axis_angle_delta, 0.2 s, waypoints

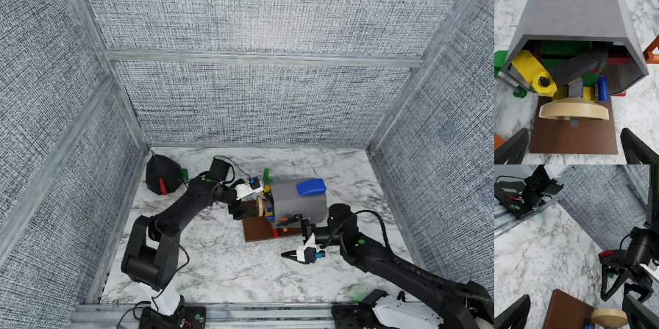R 184 -33 190, 0 97 -24, 69 17 71, 91. L 337 54 149, 10 -77 -63, -99 -14 2, 90. Camera -92 98 900, 63 -3 -78, -1 -100 3

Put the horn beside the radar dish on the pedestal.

right position: 0.0 0.0 0.0; rotation: 0.00 -0.27 0.96 0.1; gripper: 9.2
left position: 2.0 3.9 -0.1; rotation: 0.22 0.15 0.96 20.1; gripper: 8.4
